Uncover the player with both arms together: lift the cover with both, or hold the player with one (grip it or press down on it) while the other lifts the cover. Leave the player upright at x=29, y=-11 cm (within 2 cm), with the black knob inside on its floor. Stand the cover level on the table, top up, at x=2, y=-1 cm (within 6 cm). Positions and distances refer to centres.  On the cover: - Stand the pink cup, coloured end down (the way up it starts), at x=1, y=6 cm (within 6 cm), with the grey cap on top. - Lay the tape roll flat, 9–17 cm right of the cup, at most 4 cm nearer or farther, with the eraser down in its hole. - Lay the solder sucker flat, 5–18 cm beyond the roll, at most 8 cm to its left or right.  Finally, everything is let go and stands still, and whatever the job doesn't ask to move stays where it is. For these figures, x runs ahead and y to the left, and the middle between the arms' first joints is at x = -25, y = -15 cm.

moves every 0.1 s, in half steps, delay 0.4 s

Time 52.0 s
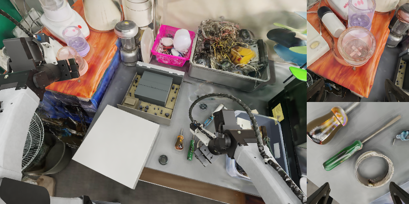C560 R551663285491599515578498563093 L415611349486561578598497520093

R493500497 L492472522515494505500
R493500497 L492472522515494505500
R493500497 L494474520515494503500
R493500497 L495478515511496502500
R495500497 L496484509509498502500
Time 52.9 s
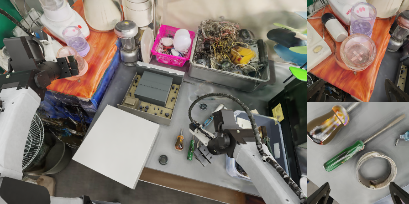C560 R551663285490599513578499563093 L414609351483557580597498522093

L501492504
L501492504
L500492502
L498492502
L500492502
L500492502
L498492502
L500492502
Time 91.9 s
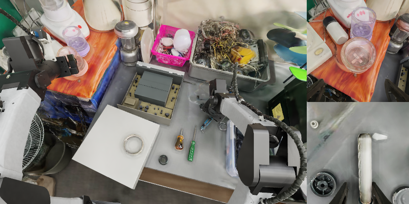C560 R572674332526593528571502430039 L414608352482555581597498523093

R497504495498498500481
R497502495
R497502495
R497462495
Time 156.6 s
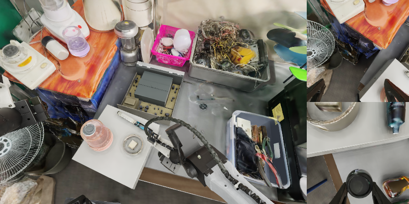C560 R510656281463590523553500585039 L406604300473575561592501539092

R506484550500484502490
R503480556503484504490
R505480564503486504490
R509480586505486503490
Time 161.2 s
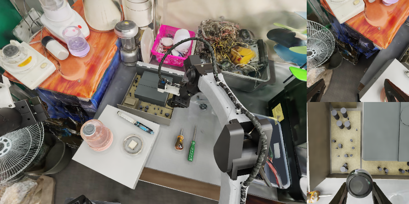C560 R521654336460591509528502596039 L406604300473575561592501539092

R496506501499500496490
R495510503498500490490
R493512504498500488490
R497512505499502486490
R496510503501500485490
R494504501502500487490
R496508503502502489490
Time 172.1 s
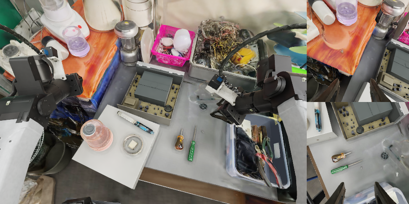C560 R551619308460587530561501580047 L430610335492561579598491516048

L552522569517512495500
L556528568517512495500
L556528566519514494500
L552528559517512495500
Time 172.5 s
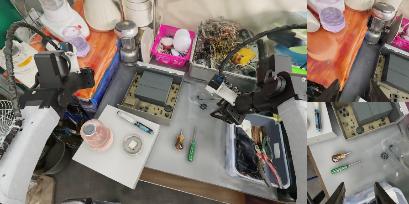C560 R551619308460587530561501580047 L437614346498555583599489510048

L557532560515512495500
L559532562517514495500
L556528554515512495500
L556528556517512495500
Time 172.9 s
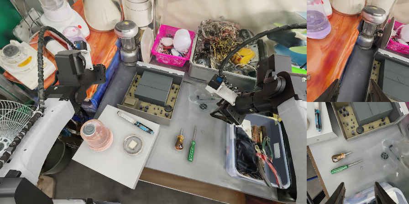C560 R551619308460587530561501580047 L445619356504550587599487503048

L559526560517514495500
L554520557517512493500
L559520560517514493500
L561510563521514494500
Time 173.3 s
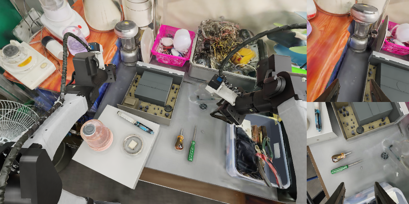C560 R551619308460587530561501580047 L452626365509545589599486496048

L559500560523514493500
L561506561521514494500
L561510563521514494500
L552504555519512494500
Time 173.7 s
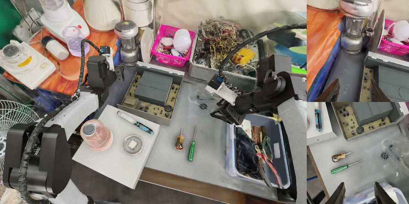C560 R551619308460587530561501580047 L459634372515542589598485491048

L549508553515510495500
L543504553513510495500
L536496546513508495500
L531502541509506496500
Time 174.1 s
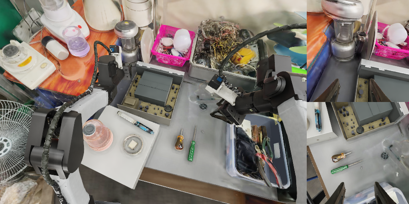C560 R551619308460587530561501580047 L467638381520536591598484484048

L527506535505504497500
L526506538505504497500
L523506524
L518510519
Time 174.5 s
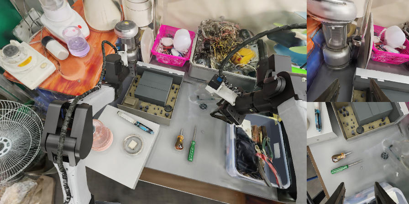C560 R551619308460587530561501580047 L472640388523531592597484481048

L518510519
L518512521
L518516521
L518520519
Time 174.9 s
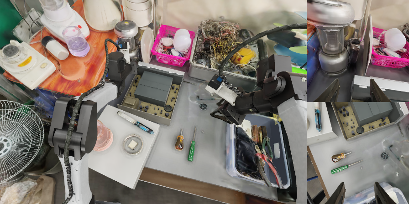C560 R551619308460587530561501580047 L474640393524529593597484480048

L518522519
L515520513
L514518507
L513518502
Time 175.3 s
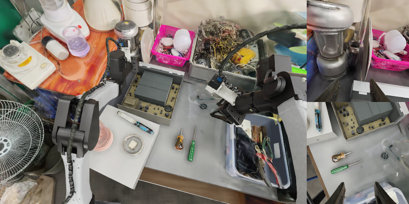C560 R551619308460587530561501580047 L475640396525527593596484479048

L511516502
L511516502
L511514502
L511514502
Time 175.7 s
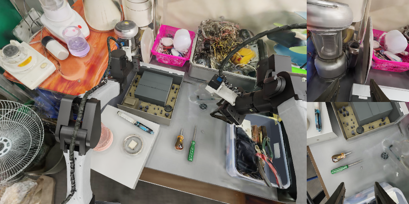C560 R551619308460587530561501580047 L475641398525527593596484479048

L511516502
L511514502
L511516502
L511516502
L511514502
L511514502
L511516502
L511516502
L511514502
L511516502
L511514502
L511514502
L511514502
L511516502
L511514502
L511514502
L509512502
L507510503
L507510503
L507508503
L518512507498502502500
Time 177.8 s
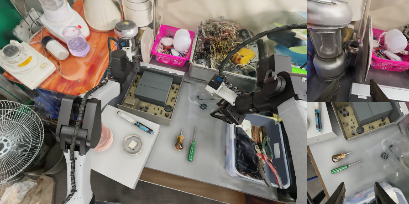C560 R551619308460587530561501580047 L476641397525528593596484479048

L528514509499502506500
L537518513500502508500
L537522511500502508500
L524522509500500508500
L512520510500498508500
L507516513499498506500
L507512515499498506500
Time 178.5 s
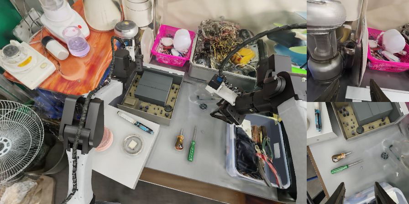C560 R551619308460587530561501580047 L480642399526527593596484477048

L509514516
L511518516
L511520514
L507522507
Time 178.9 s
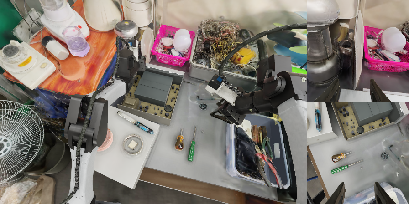C560 R551619308460587530561501580047 L482643400525528593596486478048

L505518503
L504514501
L504512501
L504512501
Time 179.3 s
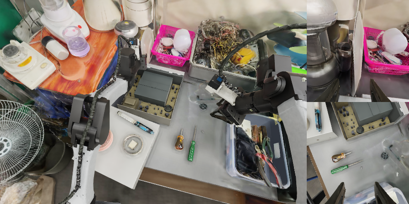C560 R551619308460587530561501580047 L483643402525528593597486478048

L504512501
L505512503
L504512501
L504508501
L502504502
hold
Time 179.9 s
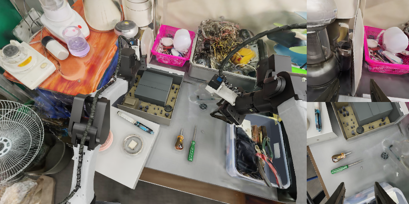C560 R551619308460587530561501580047 L484644402525528593597487478048

hold
hold
hold
hold
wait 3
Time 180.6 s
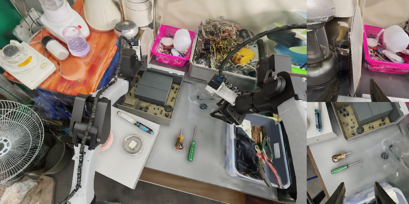C560 R551619308460587530561501580047 L484645403525529593597488478048

hold
hold
L494500501500500500495
L490500502500500500495
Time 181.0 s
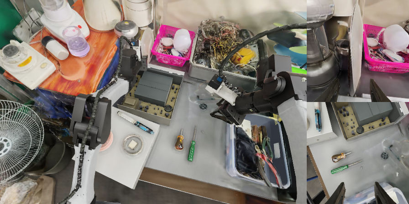C560 R551619308460587530561501580047 L484645403525529592597488478048

L490500502500500500490
L490500502500500500490
L492500502500500500490
L492500502500500500490
L496500501500500500490
L496500501500500500490
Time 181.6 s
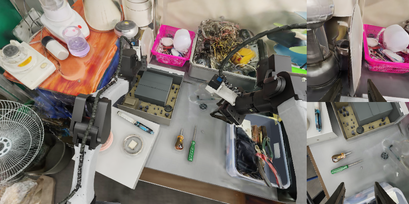C560 R551619308460587530561501580047 L484645403525529592597488478038

L496500501500500500490
L494500501500500498490
L496500501500500498491
L496500501500500498493
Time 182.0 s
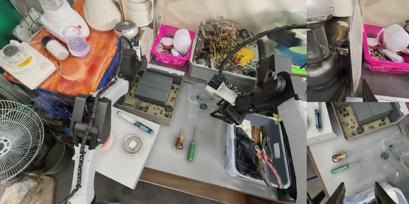C560 R551619308460587530561501580047 L484645403525529592597489478023

L496500501500500500494
L496500501500500500495
L494502501500500500495
L494500501500500500495
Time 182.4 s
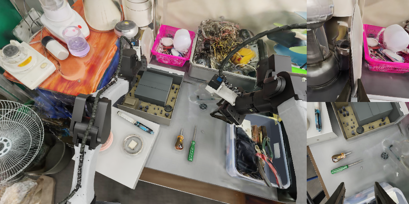C560 R551619308460587530561501580047 L484645403525529592597489478009

L494502501500500500495
L494502501500500500505
L494500501
L494500501
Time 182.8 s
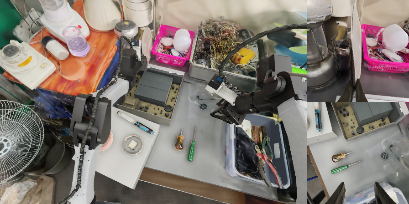C560 R551619308460587530561501580047 L485645403525529592597489477006

L494500501
L494502501
L494502501
L494500501
L494502501
L494502501
L492500502
L494500501
L494500501
L492502502
L492500502
L491502498
L491502494
L490504492
L489504488
L489504484
L488504482
L488504482
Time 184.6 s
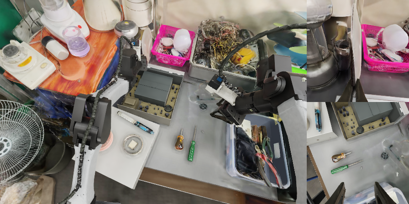C560 R551619308460587530561501580047 L485645403525529592597489477006

L489502484
L489502484494498501500
L489502484494498501500
L489502484494498501500
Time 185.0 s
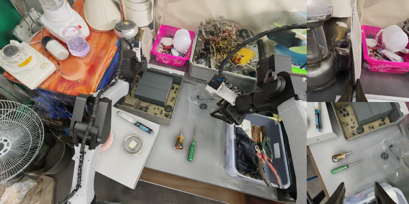C560 R551619308460587530561501580047 L485646402526527593597489477006

L489502484492498502500
L491502484492500502500
L491500484492500502500
L491500484492500502500
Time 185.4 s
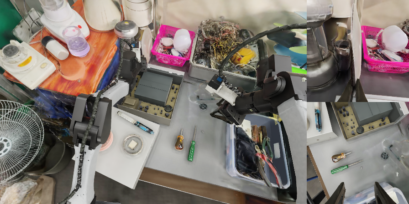C560 R551619308460587530561501580047 L485646402526526593597489476006

L489502484492498502500
L489502484492498502500
L489500484492498502500
L491502484492500502500
L491502484492500502500
L491500484492500502500
L489500484492498502500
L489502484492498502500
L489502484492498502500
L491502484492500502500
L491500484492500502500
L491502484492500502500
L489502484492498502500
L489502484492498502500
L489502484492498502500
L491502484492500502500
L490500482492500502500
L490502480492500502500
L490502480494500501500
L490500480494500499500
L491500484494500499500
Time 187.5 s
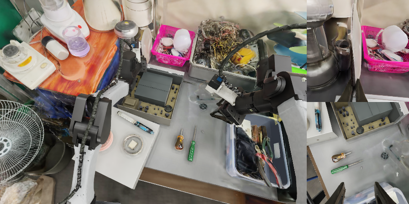C560 R551619308460587530561501580047 L484646402526526593597489477007

L493500485494500499500
L493500487494500499500
L493500487494500499500
L493500487494500499500
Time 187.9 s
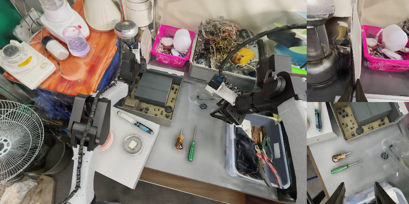C560 R551619308460587530561501580047 L484646400525526593597489477006

L493500487494500499500
L493500487494500499500
L493500487494500501500
L493500487494500499540
L494500491494500499540
L495494495498500498525
L498476500
L498470502507500496500
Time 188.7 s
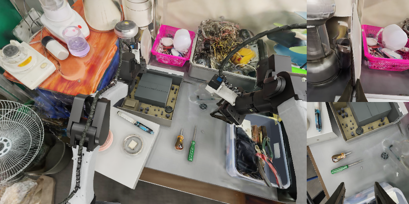C560 R551619308460587530561501580047 L483647400525527593597489477014

L498468502507500496500
L496468503507500496500
L498468502507500496500
L498468502507500496500
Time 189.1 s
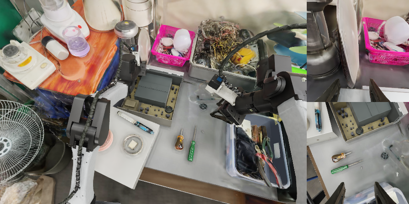C560 R551619308460587530561501580047 L483650398525532591597489478046

L490458480507500496500
L483448456507500496500
L476432440509500496500
L473420438511500496500
L468408443512502498500
L462402444510504500500
L469412457510504500500
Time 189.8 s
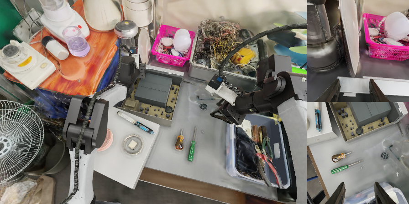C560 R551619308460587530561501580047 L482651393524536590597489478046

L465422456503506504500
L464434450495508507500
L460444443488510511500
L455440438486510511500
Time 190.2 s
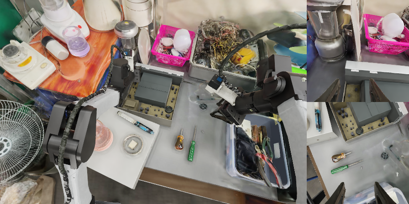C560 R551619308460587530561501580047 L476643382524537590597490478046

L455440436484512511500
L456450433482512514500
L456454431480512514500
L458452431480512514500
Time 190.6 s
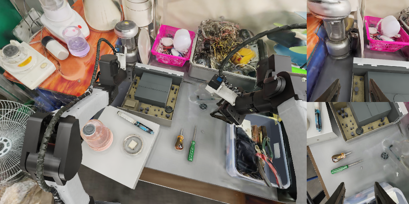C560 R551619308460587530561501580047 L469634375524541588597492477046

L461444436482512512500
L473444456491512508500
L480446463493510505500
L485454466495510505500
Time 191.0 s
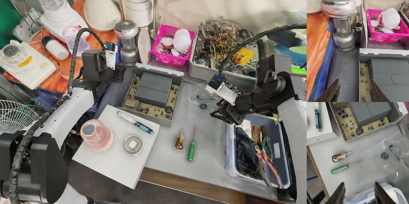C560 R551619308460587530561501580047 L461628365524552582597496475046

L484456469495510505500
L485450474499508504500
L486448480503506504500
L493450483504506501500
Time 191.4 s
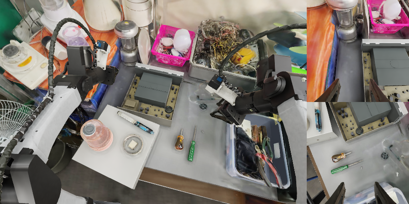C560 R551619308460587530561501580047 L455624357524560576596498472046

L493452487506506501500
L492450489506506501500
L492448491508506500500
L492448491508504500500
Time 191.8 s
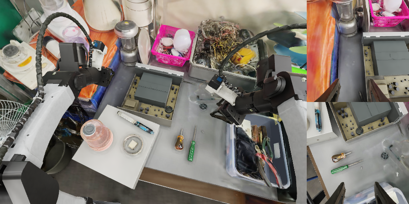C560 R551619308460587530561501580047 L452622353523566572595499470046

L497452496510504500500
L500454500510504500500
L503456504512504498500
L503456505512502498500
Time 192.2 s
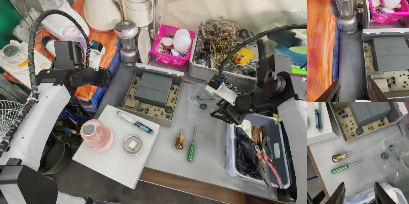C560 R551619308460587530561501580047 L451621351524568569595499468046

L502456508512502498500
L502456508512502498500
L502456508514502497500
L502458508514502497500
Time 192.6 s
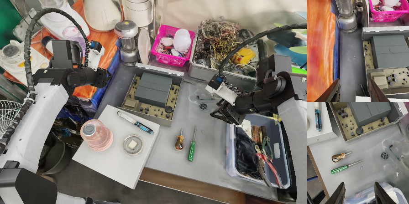C560 R551619308460587530561501580047 L450620350524569568595500468046

L502460508512502498500
L502460508512502498500
L502460508512502498500
L502460508514502497500
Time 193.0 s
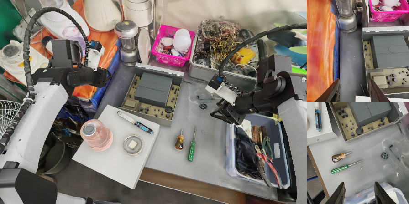C560 R551619308460587530561501580047 L450620349524569568595500468046

L502460508514502497500
L502462508512502500500
L502464508512502500500
L500466510512502500500
L502468508510500498500
L502468508510500498500
L502468508510500498500
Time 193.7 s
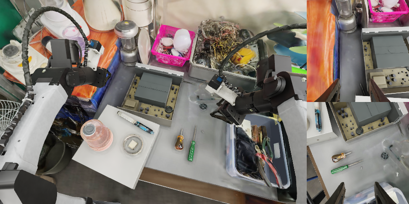C560 R551619308460587530561501580047 L450619349524569569594500467046

L502470508510500498500
L502472508510500498500
L501474506510500498500
L501476506508500498500
L501476506508500498500
